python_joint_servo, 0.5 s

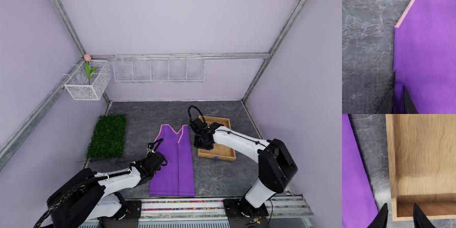R joints 36 101 71 -51 11 45, 302 -128 63, 23 -6 -97, -20 -98 2, 36. L joints -46 78 23 -2 -28 -38, 247 162 15, 66 -1 -75, 0 -100 1, 12. Camera -51 57 790, 64 -1 -77, -2 -100 0
right.servo_j([0.626, 1.755, 1.234, -0.892, 0.193, 0.792])
right.gripper.move(0.036)
left.servo_j([-0.799, 1.369, 0.399, -0.034, -0.493, -0.655])
left.gripper.move(0.012)

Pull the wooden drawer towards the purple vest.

right.servo_j([0.627, 1.744, 1.297, -0.961, 0.190, 0.787])
left.servo_j([-0.797, 1.374, 0.396, -0.058, -0.487, -0.658])
left.gripper.move(0.000)
